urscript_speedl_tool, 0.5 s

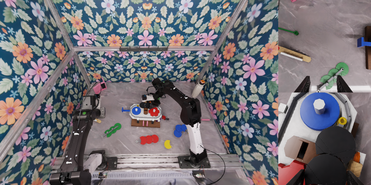R 82 770 507, -49 86 -12, -24 0 97, 63. L -257 671 385, -1 82 57, 100 0 1, 41. Camera 883, 0 77 64, 100 0 0

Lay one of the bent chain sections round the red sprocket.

speedl(in_tool([0.002, -0.002, -0.023, 0.00, 0.00, 0.00]), a=5) # right
rq_move(67) # right
speedl(in_tool([-0.028, 0.031, 0.006, -0.08, -0.01, 0.20]), a=5) # left
rq_move(141) # left
